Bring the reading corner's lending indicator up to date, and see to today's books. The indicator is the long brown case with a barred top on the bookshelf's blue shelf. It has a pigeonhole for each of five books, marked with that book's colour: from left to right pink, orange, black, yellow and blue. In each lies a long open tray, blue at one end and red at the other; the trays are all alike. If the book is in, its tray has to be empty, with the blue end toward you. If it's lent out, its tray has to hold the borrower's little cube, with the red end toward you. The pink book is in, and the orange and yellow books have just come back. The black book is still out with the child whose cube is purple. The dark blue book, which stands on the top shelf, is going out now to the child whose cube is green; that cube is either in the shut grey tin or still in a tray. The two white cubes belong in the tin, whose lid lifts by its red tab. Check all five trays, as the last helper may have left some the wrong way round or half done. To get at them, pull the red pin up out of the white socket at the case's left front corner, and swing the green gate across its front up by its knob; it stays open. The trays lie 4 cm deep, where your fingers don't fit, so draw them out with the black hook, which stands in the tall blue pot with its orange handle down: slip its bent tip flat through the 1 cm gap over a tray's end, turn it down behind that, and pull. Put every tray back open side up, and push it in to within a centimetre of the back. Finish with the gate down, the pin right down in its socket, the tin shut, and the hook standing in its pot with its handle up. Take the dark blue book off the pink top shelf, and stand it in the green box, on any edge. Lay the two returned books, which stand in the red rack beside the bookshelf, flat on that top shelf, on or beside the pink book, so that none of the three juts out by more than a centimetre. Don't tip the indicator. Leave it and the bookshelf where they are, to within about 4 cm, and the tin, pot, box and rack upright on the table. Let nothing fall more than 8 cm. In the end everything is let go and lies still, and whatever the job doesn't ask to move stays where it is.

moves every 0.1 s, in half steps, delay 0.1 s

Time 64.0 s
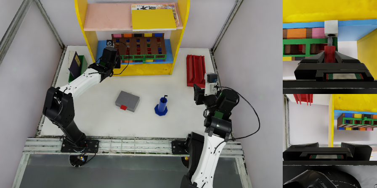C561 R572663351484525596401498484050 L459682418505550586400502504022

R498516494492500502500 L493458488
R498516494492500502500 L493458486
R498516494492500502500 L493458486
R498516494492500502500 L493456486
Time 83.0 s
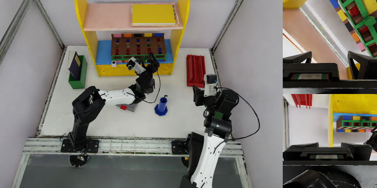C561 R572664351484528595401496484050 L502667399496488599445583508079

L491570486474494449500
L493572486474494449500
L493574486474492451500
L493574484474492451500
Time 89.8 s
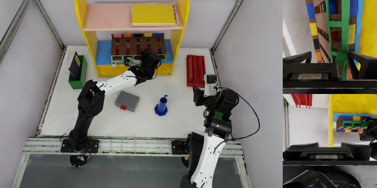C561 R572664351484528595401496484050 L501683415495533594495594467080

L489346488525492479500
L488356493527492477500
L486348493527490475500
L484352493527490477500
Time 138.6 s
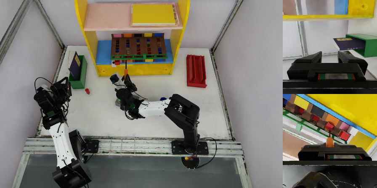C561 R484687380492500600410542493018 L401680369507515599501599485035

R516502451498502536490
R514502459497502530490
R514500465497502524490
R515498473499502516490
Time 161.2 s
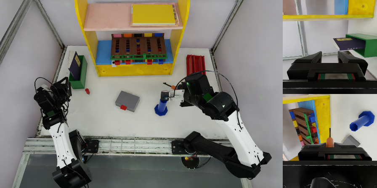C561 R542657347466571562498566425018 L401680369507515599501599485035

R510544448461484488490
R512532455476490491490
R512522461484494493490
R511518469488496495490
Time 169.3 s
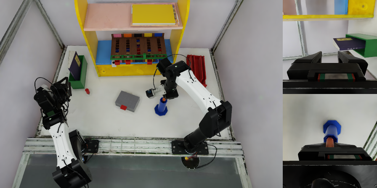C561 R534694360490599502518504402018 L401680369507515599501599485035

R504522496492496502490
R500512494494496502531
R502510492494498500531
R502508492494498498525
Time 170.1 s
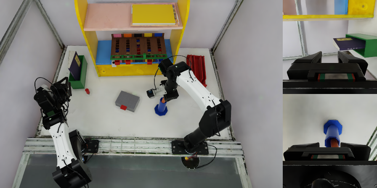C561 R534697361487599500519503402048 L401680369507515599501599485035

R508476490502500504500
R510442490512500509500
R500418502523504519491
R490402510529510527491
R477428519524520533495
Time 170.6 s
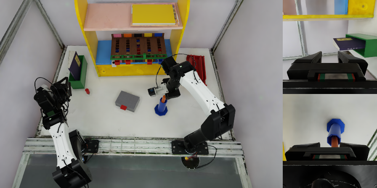C561 R535690362481598509518512402042 L401680369507515599501599485035

R467462526514528535500
R462486534506534538500
R458494538502538540500
R460494536500540544500
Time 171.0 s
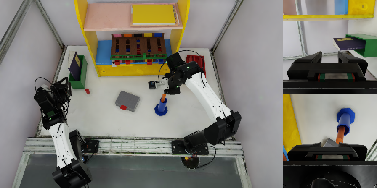C561 R532684365468593519504522402040 L401680369507515599501599485035

R460490534502540546500
R459488532502540546500
R459484532502540546500
R462482534500540548500
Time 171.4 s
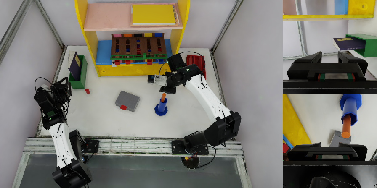C561 R528686369456586525482519404040 L401680369507515599501599485035

R464482534500540548500
R464482534498540548500
R464478534500540548500
R464476534500540550500
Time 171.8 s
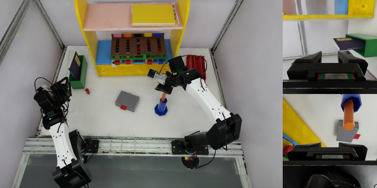C561 R525687371445577533461511409040 L401680369507515599501599485035

R466476534500540550500
R466474534500540550500
R466472536500540550500
R466470536500540550500
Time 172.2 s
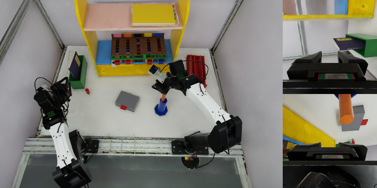C561 R523689374439567542442498419040 L401680369507515599501599485035

R466468536500538550500
R471466527504526540500
R475464527506526538500
R475464525506524536500
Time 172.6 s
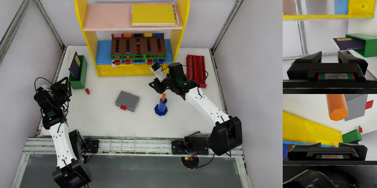C561 R520690376435557550431483430040 L401680369507515599501599485035

R477468523506524534500
R479470525506526534500
R481470527506530534500
R483468525506528534500
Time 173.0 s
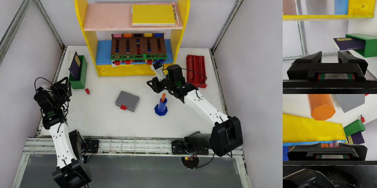C561 R517691377433550556427472438040 L401680369507515599501599485035

R487466523507522526500
R493464520509516518500
R497466516511510512500
R497470512510506510500
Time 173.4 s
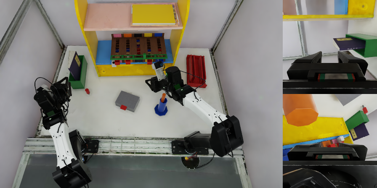C561 R516691378434545560425464445040 L401680369507515599501599485035

R496472510510506508500
R498474508510504506500
R498476508510504506500
R498476508510504506500
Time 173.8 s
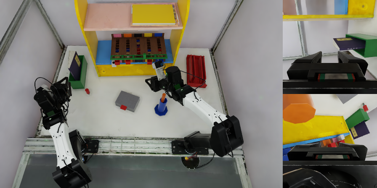C561 R516691379434544561425463446040 L401680369507515599501599485035

R498476508510504506500
R498478508510504506500
R498478506510504504500
R498478506510504504500
R498478506508504504500
R498478506508504504500
R498478506508504504500
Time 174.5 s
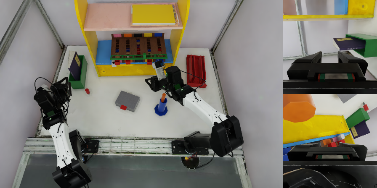C561 R516690379434543562425463446040 L401680369507515599501599485035

R498478506508504504500
R496478506508502504500
R492478510507512514500
R487480515505520524500
R483482519502528534500
R481482525500534540500
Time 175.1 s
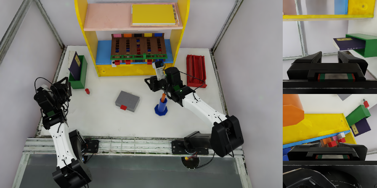C561 R515690379435541564424461448040 L401680369507515599501599485035

R481476531500538546500
R480476535500540548500
R480480537500542548500
R482482537500544548500
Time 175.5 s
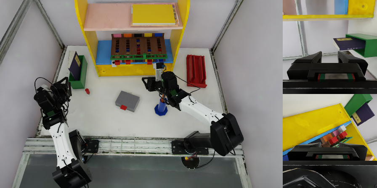C561 R510692380439532572427444462040 L401680369507515599501599485035

R484480537500544550500
R486480537500546552500
R486480535500546552500
R485480533500546552500
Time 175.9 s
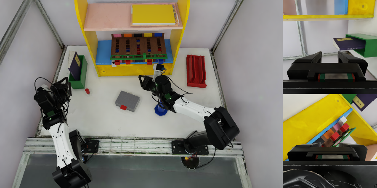C561 R505693382447523582434428477040 L401680369507515599501599485035

R487482533500546552500
R489482533500546552500
R487480533502546554500
R483472533504546554500
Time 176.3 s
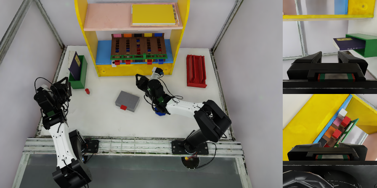C561 R500696384459517590446416492040 L401680369507515599501599485035

R479466533507546556500
R479466533509546558500
R477474531509546556500
R477482529509546556500
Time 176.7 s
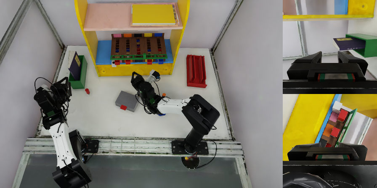C561 R493697387473510596465406500040 L401680369507515599501599485035

R471488525508544554500
R469490523510544554500
R474494533510540548500
R482496541510534538500
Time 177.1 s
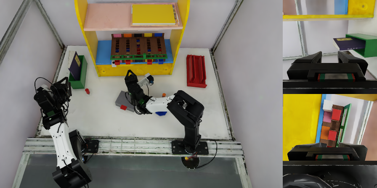C561 R484697390489504599488401502040 L401680369507515599501599485035

R494494540509528530500
R502494538507520520500
R506496534505512512500
R508500534502508506500
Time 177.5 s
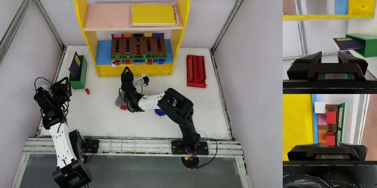C561 R480697395499500600501400500040 L401680369507515599501599485035

R507502532502506504500
R503506530
R499508526
R497508526
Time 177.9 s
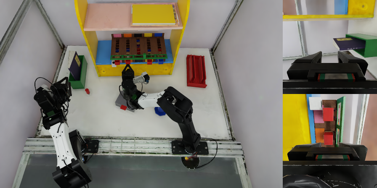C561 R481696399502499600503400499040 L401680369507515599501599485035

R497508526
R497510520
R497512514
R496514510
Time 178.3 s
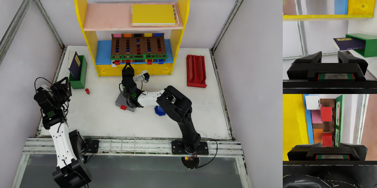C561 R481695402503498600504400498040 L401680369507515599501599485035

R496514510
R498512508
R500506504
hold
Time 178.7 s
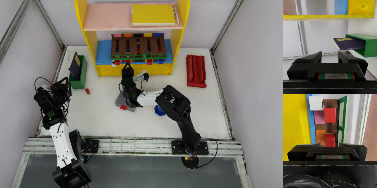C561 R481697403503499600503400498040 L401680369507515599501599485035

hold
hold
R499498518
R500498536
R500500550
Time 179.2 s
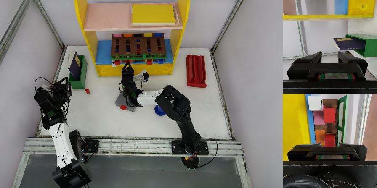C561 R480696404503498600504400498040 L401680369507515599501599485035

R500506552
R498510544
R494510534
R493506520
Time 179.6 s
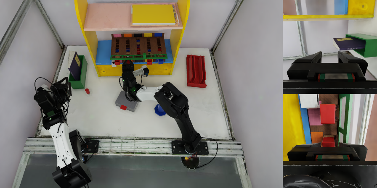C561 R481696413504498600504400498039 L401680369507515599501599485035

R494504508
L514500503
L526502505
R498500500498500500495 L542502508502500498500
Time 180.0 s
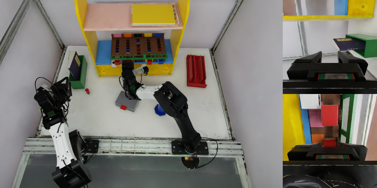C561 R480697414503498600503400498039 L402679369508515599500599485035

R500500500498500500495 L543506510
R500500500500500500490 L541514512502494496500
R500500500500500500490 L535514512502490496500
R500500500500500500490 L533510513504488496500
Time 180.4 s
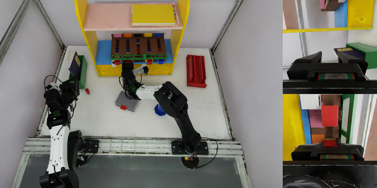C561 R480697414503499600503400499029 L412680371514514598499599486035

R500500500500500500490 L533504515506486496500
R500502498500500498490 L533502515506486496500
R500500498500500498495 L533506517506484496500
R500500500500500498495 L537508520506484496500
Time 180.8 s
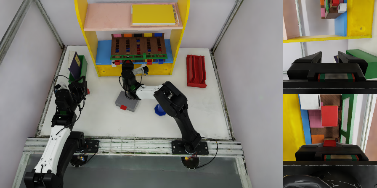C561 R480697414503499600504400499024 L421681372515513598499599487035

R500500500500500498495 L541510520506484496500
R501500468500500498505 L547506522506484496500
R503500440 L551502522508484496500
R507500442 L527496517508484494500
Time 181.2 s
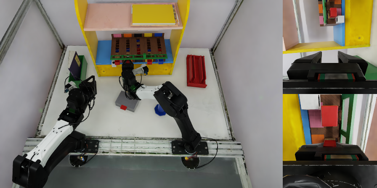C561 R480697414503498600504400498024 L434684375515514598498599487035

R504498424 L529492517510484494500
R504498414 L539488518512486491500
R506498422 L543486514512492491500
R506496416 L543486518510492492500
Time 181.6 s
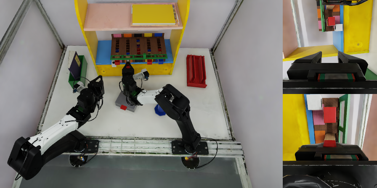C561 R481697404503498600504400498024 L443687377514513598497599487035

R508494414 L539476518512490489500
R510494407 L545466518514492489500
R524478411502498500500 L557472519514494489500
R548452422506496508500 L559476521512492489500
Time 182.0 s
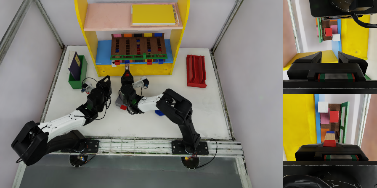C561 R480700391500500600500400500024 L451689379513512598497599488035

R557436441511498512500 L551480518512492489500
R564418461515494515500 L553480518512492489500
R567418475517488515500 L557480517512492489500
R563430481515486511500 L557482517510494490500
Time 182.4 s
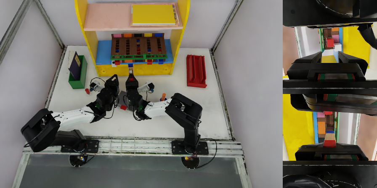C561 R487694383497498600503400498024 L461690382513509599498600491035

R567426485517484511500 L563484519508496492500
R563424485517480511500 L567486519508494492500
R555436481514480507500 L563490517508496492500
R553436482514480507500 L567496517506496494500
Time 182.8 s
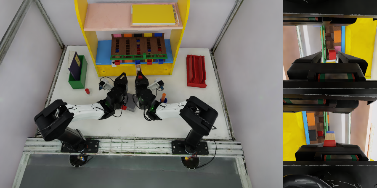C561 R497687382492494599507400494024 L471689384513507599499600493035

R551442480514480505500 L567498519506496494500
R551454480512480503500 L569496519506496494500
R553458482512480503500 L575500517506496496500
R553462480510480504500 L575502517506496498500
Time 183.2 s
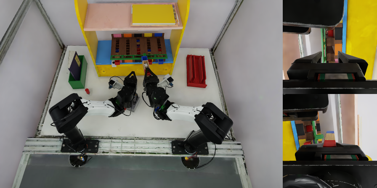C561 R509678381485486598513402488024 L485690387513504599501600496035

R553466480510480502500 L575502519504496498500
R555468477508480504500 L577506518504498500500
R557474477508478504500 L579508518
R553482478506478502500 L577510518504498502500
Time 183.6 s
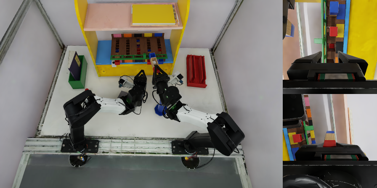C561 R520672380480480596516403484024 L498690390513501599504600499035

R555494479504480502500 L579514518
R553504480504482500500 L579516518502498504500
R543510480502484500500 L567514515502498506500
R547514474498486498500 L553518528500498508500
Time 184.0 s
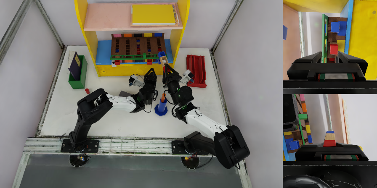C561 R532670380477478595518403482024 L512690393514497599507600502035

R555514469498488498500 L544520540500498510500
R549512470498492498500 L534520538498498510500
R548514464494494496500 L520524543496498510500
R548518462488494493500 L508524548497498512500
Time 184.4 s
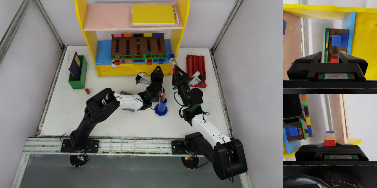C561 R543671378477479595517403483024 L520690397514495599508600504035

R538516464490496492500 L506522540496498510500
R534518466486498493500 L505524532496500510500
R525526469484494493500 L509526522496502510500
R531524471484498491500 L511526520496504510500
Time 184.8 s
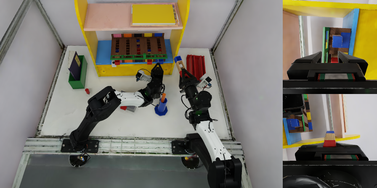C561 R552671373478484596514402487024 L519690402511495599508600504035

R523510475490498492500 L509526520496504510500
R511500475494496492500 L507524518496502510500
R509490478498496492500 L507524516496502510500
R513488479500498492500 L509522512496502510500
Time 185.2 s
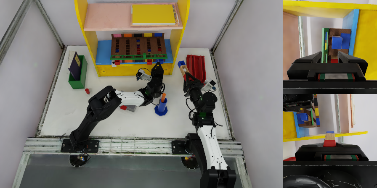C561 R557674369478492597512401495024 L520690403511495599508600504035

R511486479502498492500 L509524512496502510500
R507484480502498492500 L507524512496502510500
R507480480504498492500 L507524512496502510500
R507478480504498492500 L507524514494502510500
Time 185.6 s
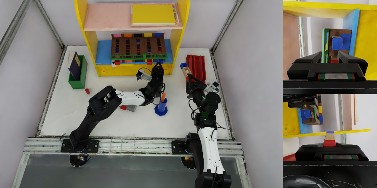C561 R560675367479497598511401499024 L520690404511495599507600504035

R505478484506498492500 L507524514494502508500
R499480486508498494500 L507524512496502508500
R495480488508498494500 L505526512496502508500
R496478490510498494500 L504526510496502508500
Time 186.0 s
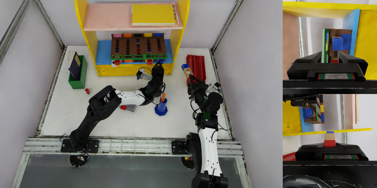C561 R561675366479500598510400502024 L520690404511495599507600504035

R496476492510498494500 L504526510496502508500
R498474492512500493500 L504524510496502508500
R498474492512500493500 L504524510496502508500
R498474492512500493500 L504524510496502508500
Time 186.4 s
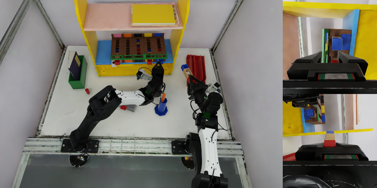C561 R561675366479500598510400502024 L520690404511495599507600504035

R498474492512500495500 L504526510496502508500
R498474492512500495500 L504526510496502508500
R498474492512500495500 L504522508496502506500
R498474492512500495500 L504516506496502506500
R498474492512500495500 L504514506498502506500
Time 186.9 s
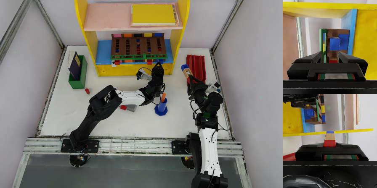C561 R561675366479500598509400502024 L520691405512496599505600503035

R500476494512500495500 L504512506
R500480496510500496500 L504512506
R500484498508500496500 L502512506
R500486498506500498500 L502512506
